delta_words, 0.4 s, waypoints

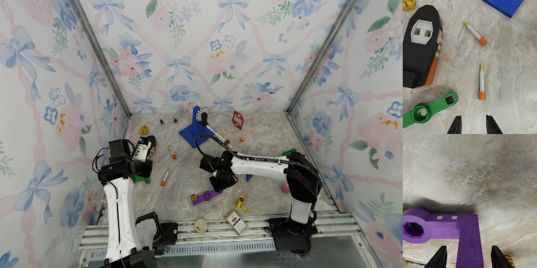R 98 793 300, 1 100 -1, 92 0 40, 43. L -227 646 341, 12 83 55, 98 -1 -19, 24. Camera 859, 1 78 62, 100 -1 0

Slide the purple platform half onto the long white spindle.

R right 0 tipaway 0 close 43 L right 0 tipaway 0
